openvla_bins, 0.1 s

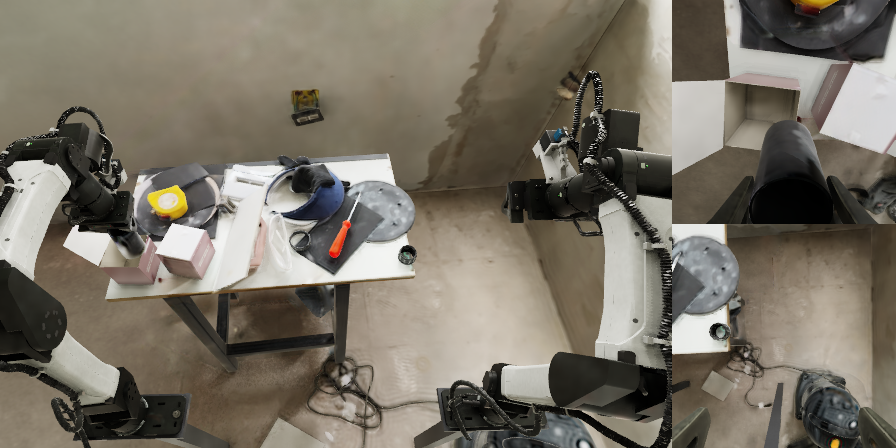R 354 -31 697, -4 10 99, 100 -2 4, 94. L -446 7 801, -6 44 90, 99 -6 9, 46. Camera 863, 1 -56 -83

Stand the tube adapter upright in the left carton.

128 128 128 128 128 128 255 124 129 128 128 128 128 96
